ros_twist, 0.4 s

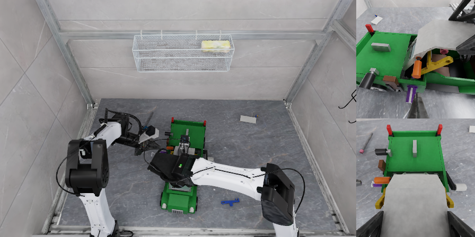R 282 48 160, 72 -10 -69, -15 -99 0, 84. L 357 155 130, 0 -87 -48, -100 0 0, 0. Camera -111 65 899, 63 0 -78, 0 -100 0

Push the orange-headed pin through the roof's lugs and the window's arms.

right_twist: {linear: {x: 0.000, y: 0.000, z: 0.000}, angular: {x: 0.00, y: 0.00, z: 0.00}}
right_gripper: {position: 0.043}
left_twist: {linear: {x: 0.001, y: -0.014, z: -0.010}, angular: {x: 0.00, y: -0.02, z: -0.02}}
left_gripper: {position: 0.000}
